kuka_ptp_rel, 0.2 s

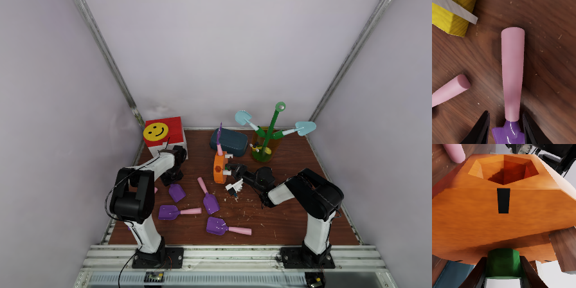R joints 32 114 37 76 -24 -103, 363 2 121, 57 82 -6, -15 17 97, 32. L joints -8 107 70 -56 -20 -45, 322 316 38, 0 34 -94, 59 -76 -27, 41. Camera -49 63 800, 64 1 -77, 0 -100 -1

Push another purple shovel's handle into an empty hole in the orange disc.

R: PTP_REL {A1 0.01, A2 -0.12, A3 0.16, A4 -0.48, A5 0.15, A6 0.10}
R: GRIP(0.0)
L: PTP_REL {A1 0.25, A2 0.47, A3 -0.85, A4 1.43, A5 -0.21, A6 0.39}
L: GRIP(41.7)
